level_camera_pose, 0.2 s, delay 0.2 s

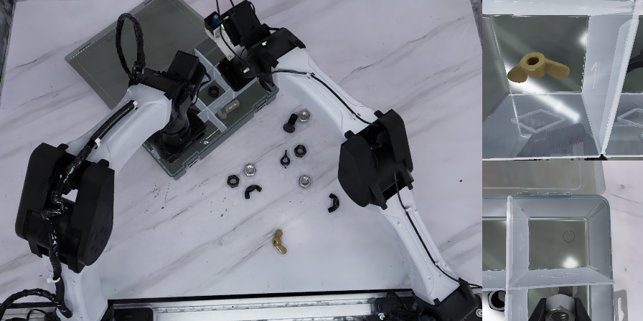R -17 852 506, -29 87 40, 75 -5 66, 23. L -124 859 324, 0 100 0, 75 0 66, 41. Camera 901, 0 94 33, 100 0 0
R496713376471587540575495566023 L469715331500600500575500566041

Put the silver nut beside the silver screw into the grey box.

R496713377471587540575494566007 L469715331500600500575500566025
